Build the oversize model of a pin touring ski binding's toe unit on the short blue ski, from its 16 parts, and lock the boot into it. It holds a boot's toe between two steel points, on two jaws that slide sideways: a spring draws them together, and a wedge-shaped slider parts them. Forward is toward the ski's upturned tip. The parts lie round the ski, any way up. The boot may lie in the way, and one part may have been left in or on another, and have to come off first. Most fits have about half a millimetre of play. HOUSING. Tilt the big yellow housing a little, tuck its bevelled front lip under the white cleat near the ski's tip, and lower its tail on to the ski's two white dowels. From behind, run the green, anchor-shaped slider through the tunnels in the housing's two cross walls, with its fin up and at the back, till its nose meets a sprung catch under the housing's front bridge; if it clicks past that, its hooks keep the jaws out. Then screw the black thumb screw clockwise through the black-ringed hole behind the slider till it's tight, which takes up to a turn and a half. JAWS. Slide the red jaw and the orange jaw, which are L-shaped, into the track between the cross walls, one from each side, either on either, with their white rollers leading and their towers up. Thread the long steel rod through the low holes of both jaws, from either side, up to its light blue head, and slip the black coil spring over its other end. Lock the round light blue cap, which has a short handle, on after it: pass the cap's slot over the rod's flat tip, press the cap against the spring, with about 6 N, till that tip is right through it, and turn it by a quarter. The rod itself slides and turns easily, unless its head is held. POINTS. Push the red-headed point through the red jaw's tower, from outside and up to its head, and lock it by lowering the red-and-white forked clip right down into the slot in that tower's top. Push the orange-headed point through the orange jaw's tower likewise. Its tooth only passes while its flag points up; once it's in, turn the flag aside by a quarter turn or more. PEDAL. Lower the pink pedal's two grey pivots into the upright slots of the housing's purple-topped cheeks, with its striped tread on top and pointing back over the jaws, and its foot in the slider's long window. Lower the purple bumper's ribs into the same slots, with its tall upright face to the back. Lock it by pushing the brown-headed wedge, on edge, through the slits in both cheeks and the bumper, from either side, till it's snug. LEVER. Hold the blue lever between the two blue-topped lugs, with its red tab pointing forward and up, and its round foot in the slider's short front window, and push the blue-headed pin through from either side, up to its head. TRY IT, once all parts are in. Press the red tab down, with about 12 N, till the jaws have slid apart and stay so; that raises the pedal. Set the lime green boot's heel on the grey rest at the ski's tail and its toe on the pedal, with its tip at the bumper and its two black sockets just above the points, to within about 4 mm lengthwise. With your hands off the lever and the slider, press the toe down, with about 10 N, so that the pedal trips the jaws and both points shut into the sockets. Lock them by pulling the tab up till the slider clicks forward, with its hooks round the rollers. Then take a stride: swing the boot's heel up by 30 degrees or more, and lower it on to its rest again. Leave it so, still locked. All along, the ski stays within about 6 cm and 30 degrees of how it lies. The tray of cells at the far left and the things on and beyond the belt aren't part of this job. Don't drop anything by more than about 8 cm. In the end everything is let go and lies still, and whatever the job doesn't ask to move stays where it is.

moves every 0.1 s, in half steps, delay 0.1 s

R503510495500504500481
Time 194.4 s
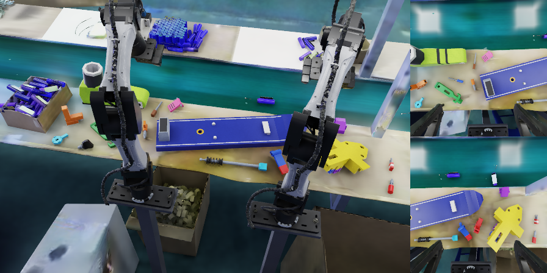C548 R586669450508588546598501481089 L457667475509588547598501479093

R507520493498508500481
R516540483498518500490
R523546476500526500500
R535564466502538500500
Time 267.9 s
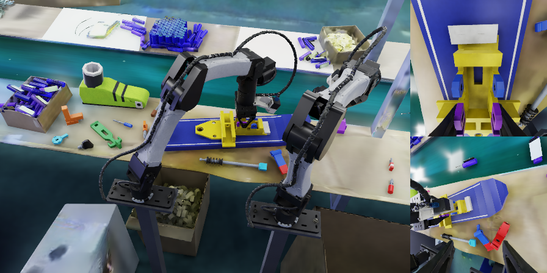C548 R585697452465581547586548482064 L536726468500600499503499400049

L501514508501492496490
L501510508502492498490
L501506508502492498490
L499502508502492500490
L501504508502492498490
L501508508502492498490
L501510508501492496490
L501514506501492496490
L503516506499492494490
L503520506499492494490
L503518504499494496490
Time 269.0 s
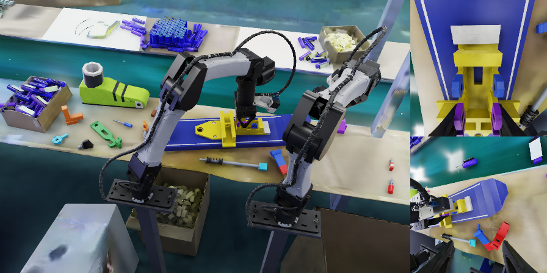C548 R585697452465581547586548482064 L536726469502600499504499400049

L503518504499494496490
L503518504499496496490
L502518502499496496490
L502518502
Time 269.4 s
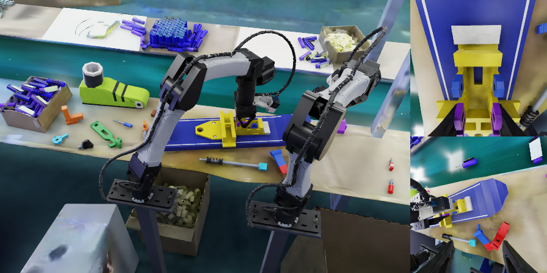C548 R585697452465581547586548482064 L536726469502600499505499400049

L502518502
L502518502
L502516502
L502508502
L500500500500500500490
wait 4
L500500500500500500515
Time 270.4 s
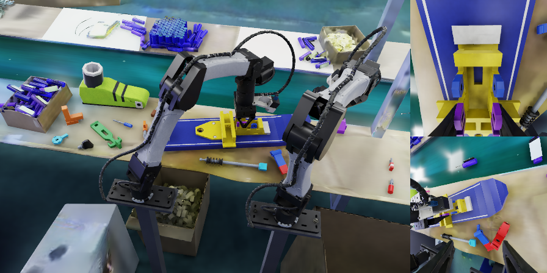C548 R585697452465581547586548482064 L536726469503600499505499400049

L500500500500500500515
L500500500500500500514
L491502495
L488502490497502507500
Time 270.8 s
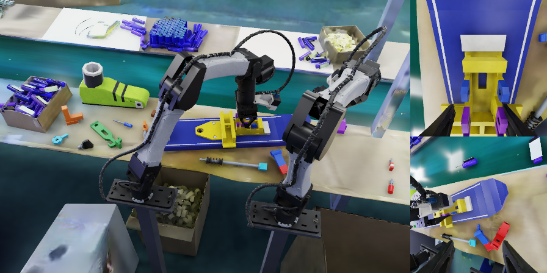C548 R585697452465581547586548482064 L538726471507600501506501400063

L488502490497502507500
L488502490497502507500
L489502492497502507500
L493502493
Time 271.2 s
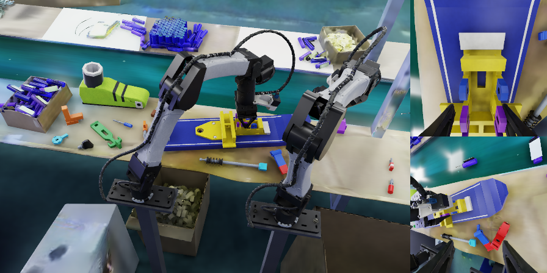C548 R585697452465581547586548482064 L537726470505600500506500400063

L495502495
hold
hold
hold
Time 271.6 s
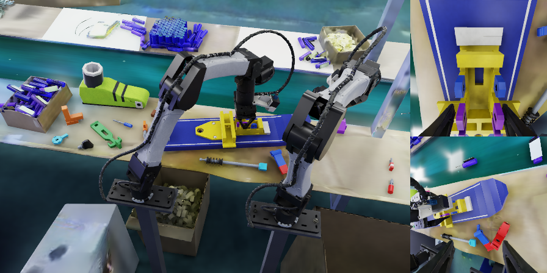C548 R585697452465581547586548482064 L536726469504600499506499400063

hold
L500486502
L498472502
L494458501502496500500
L485454496500492500500
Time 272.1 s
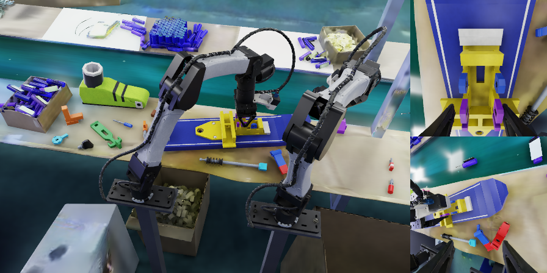C548 R585697452465581547586548482064 L537723470504600500506500400063

L460462490500478500500
L439464487502464500500
L419466486504450497500
L412468491507442495500
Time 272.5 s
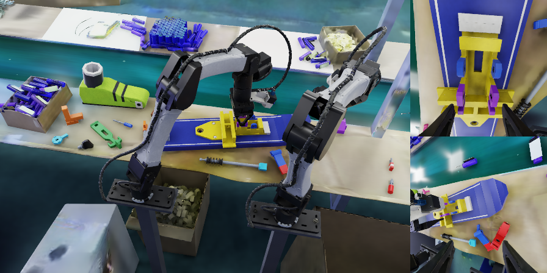C548 R585697452465581547586548482064 L529721467500600498517498402063

L400474493511430492500
L388482493511420492500
L367484490513406492500
L353486490515394492500
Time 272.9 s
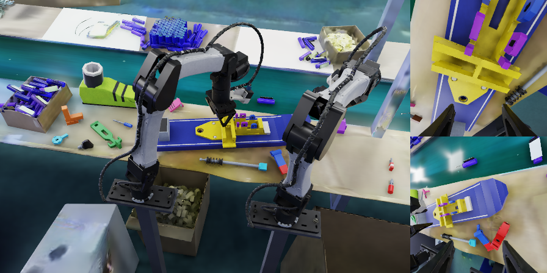C548 R585697452465581547586548482064 L510719464500600500551500414063

L342486488517388493500
L338488486515384494500
L338492486516384496500
L336496485514384496500
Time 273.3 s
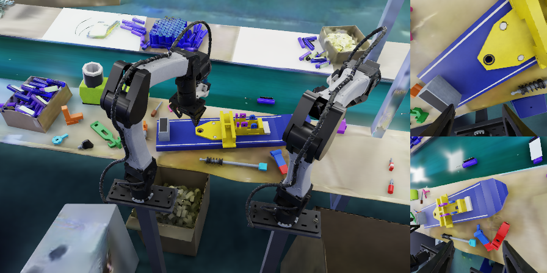C548 R585697452465581547586548482064 L478717461500600506593503465063

L337500480512388498500
L339500478510392498500
L348504475508400501500
L356508471506408501500
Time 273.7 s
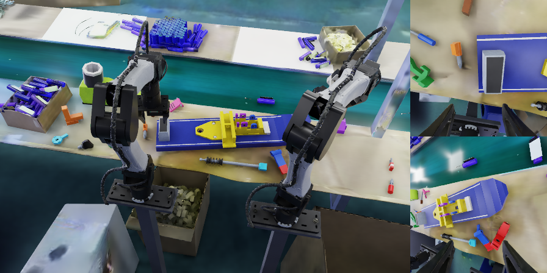C548 R585697452465581547586548482064 L454716459496599510598502517063

L374520473504420501500
L387530477506426501500
L415544485506438501500
L430554492509444503500
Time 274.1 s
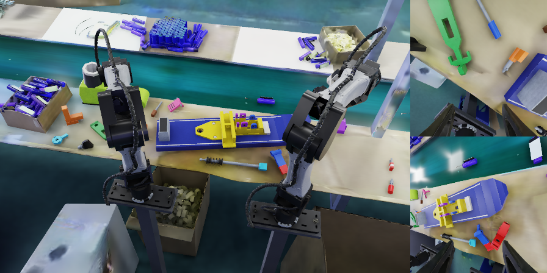C548 R585697452465581547586548482064 L435720453493600507582502557063

L456554503507462503500
L469546509509474503500
L482528513509486505500
L488514512509492505500
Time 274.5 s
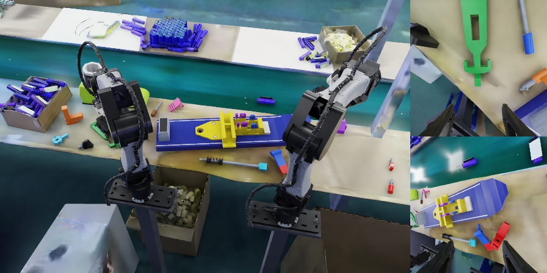C548 R585697452465581547586548482064 L430727453492600506573501569063

L491506507507494503500
L494506503505494503500
L494506501503494504500
L496506501502496502500
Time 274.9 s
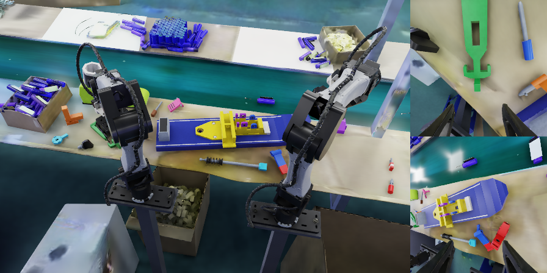C548 R585697452465581547586548482064 L429728453492599508572501570063

L496504499
L496502499
hold
hold
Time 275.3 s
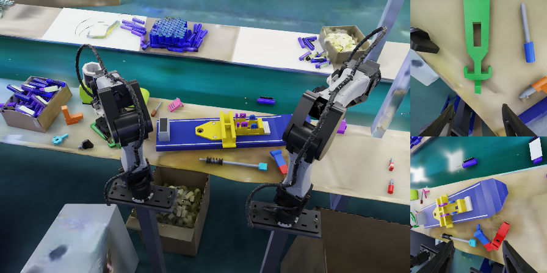C548 R585697452465581547586548482064 L429728453491599508571501570063

hold
hold
L502500500502498502472
L502500500502498502472
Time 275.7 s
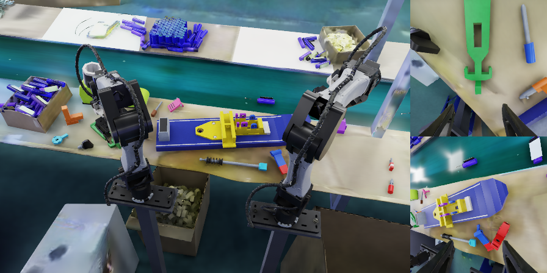C548 R585697452465581547586548482064 L429728453491599508571501571050

L500510502502498502485
L499520506
L497532507
L497538509
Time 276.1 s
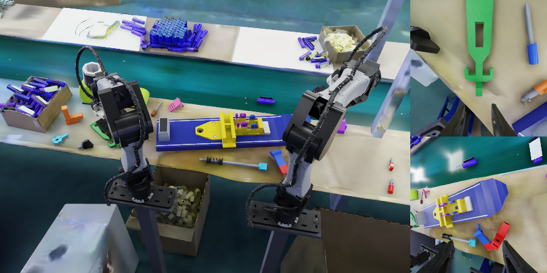C548 R585697452465581547586548482064 L429731453490599509570501571035

L496538511
L496536511
L496528511
L496524511
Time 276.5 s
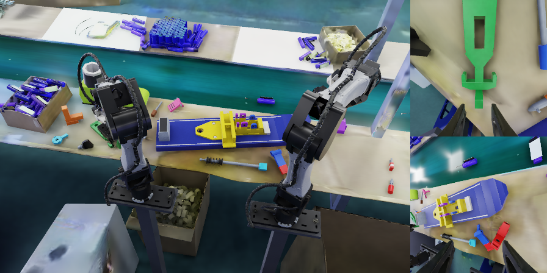C548 R585697452465581547586548482064 L429736453491599508570501571035

L495518509
L497514507
L499510504
L498508502
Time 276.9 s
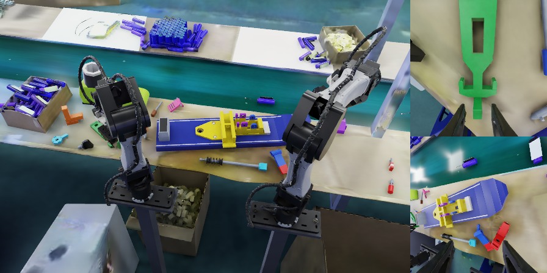C548 R585697452465581547586548482064 L428738455490599510570500571035

L500506500
L500506498
L502506498
L502506498
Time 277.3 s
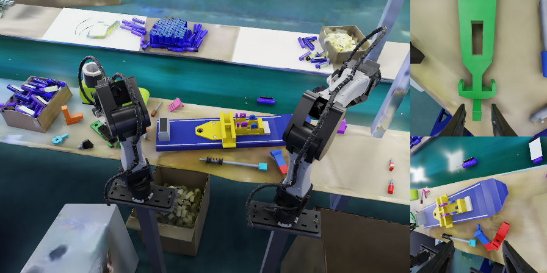C548 R585697452465581547586548482064 L428738455490599510570500571035

L502504498
hold
hold
hold
L500500500500502500465
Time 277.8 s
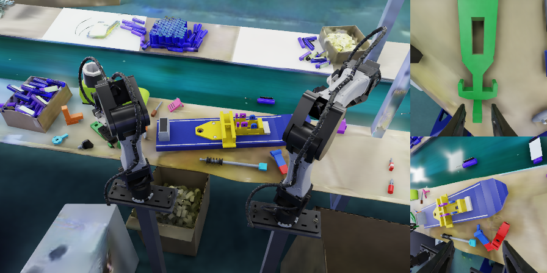C548 R585697452465581547586548482064 L428739454490599509570500571035

L500500500500502500465
L500500500500502500486
L500500502502502500491
L500500502502500500491
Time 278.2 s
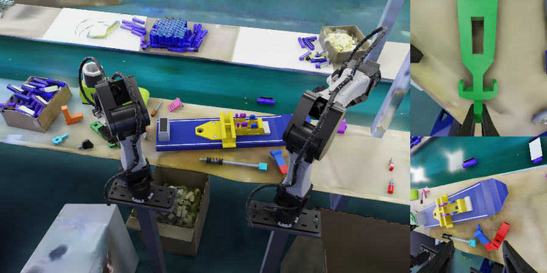C548 R585697452465581547586548482064 L428738454490599509570501571010

L500500502502500500491
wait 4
L500490502
L500478502
L500464502500506500491
L502448502500512500491
L503426510502538500491
L508412513504562501491
L528402514504596501491
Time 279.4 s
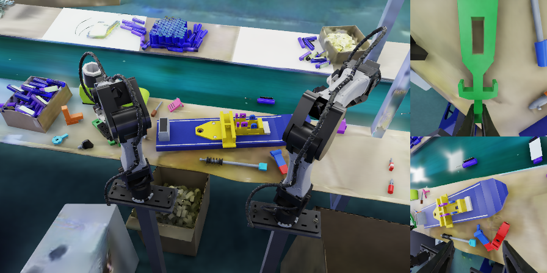C548 R585697452465581547586548482064 L429730455492599511582501557010

L550398513502620500491
L583420514500638498491
L608442518500646498491
L616468515497640496491
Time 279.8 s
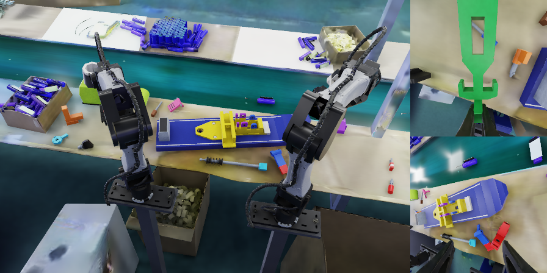C548 R585697452465581547586548482064 L437721458498599514600501504010

L607476514499630496491
L596476520503618495491
L591478525503612495491
L591480525503608495491
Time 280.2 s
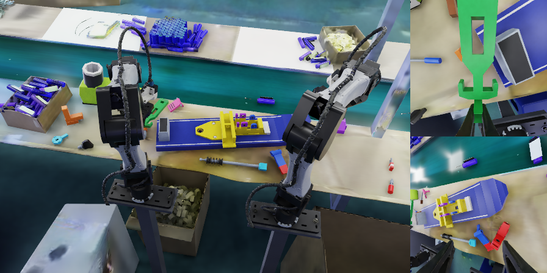C548 R585697452465581547586548482064 L453720460506599509582500443010

L593480524503606495491
L593480524503604493491
L593480524503602493491
L580488518503592491491
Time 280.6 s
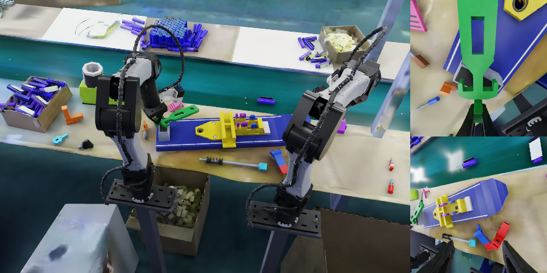C548 R585697452465581547586548482064 L467720464510599504536500407010

L571496513501584492491
L548508507501556492491
L533516507501534492491
L523506507503518491491
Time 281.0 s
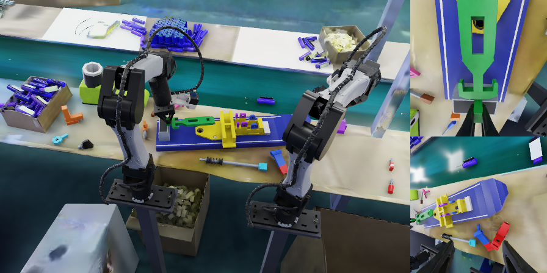C548 R585697452465581547586548482064 L472722466511599501510500401010

L520502501501510492491
L517502495497506492491
L517502495497506492491
L517502495497504492491
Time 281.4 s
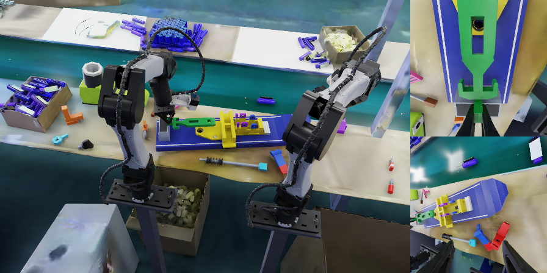C548 R585697452465581547586548482064 L472722466511599501507501400010

L517502495497504492491
L517502495497504492491
L517502495497504492491
L517496495497504490491
L517490495497504490491
L517486495496504488491
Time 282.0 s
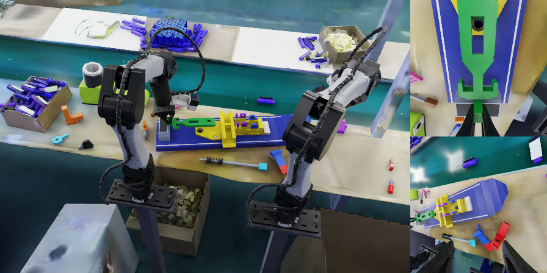C548 R585697452465581547586548482064 L473722466511599501506501400010

L519480493496506488491
L526480496498506488491
L534478497498504488491
L532478497498502488491
